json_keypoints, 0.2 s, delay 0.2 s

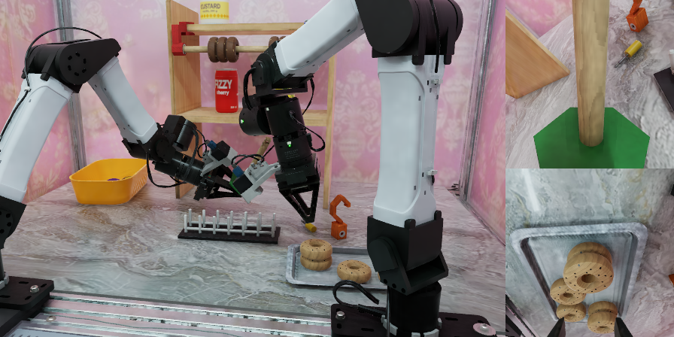R 194 -170 101, 0 -26 -97, 100 -1 1, 36. L 412 -5 66, 18 -90 -39, -85 6 -52, 20. Camera -508 -185 358, 96 15 -25, 16 -99 0
{"right": {"points": [194.2, -138.5, 217.1, 166.6, -169.3, 101.0, 222.3, -170.0, 101.3]}, "left": {"points": [390.6, 103.0, 113.5, 394.7, -4.0, 56.0, 428.6, -6.5, 76.6]}}

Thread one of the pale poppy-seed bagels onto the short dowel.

{"right": {"points": [195.9, -142.4, 187.2, 153.4, -171.2, 70.0, 241.9, -173.0, 71.8]}, "left": {"points": [390.6, 103.1, 113.4, 399.7, -4.3, 58.8, 423.3, -6.0, 73.2]}}
